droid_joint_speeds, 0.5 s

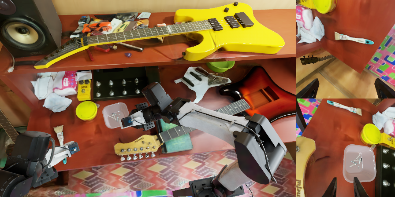R joints 35 98 62 -18 -30 -64, 293 2 119, 12 70 -70, 92 19 35, 29. L joints -23 48 48 -65 -21 58, 195 295 179, 50 18 -85, -83 -18 -53, 93. Camera 14 16 794, 48 -14 -87, -17 -98 6

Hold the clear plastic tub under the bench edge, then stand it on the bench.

[0.00, 0.00, 0.00, 0.00, 0.00, 0.00, 0.69, 0.01, 0.00, 0.00, 0.00, 0.00, 0.00, 0.00]
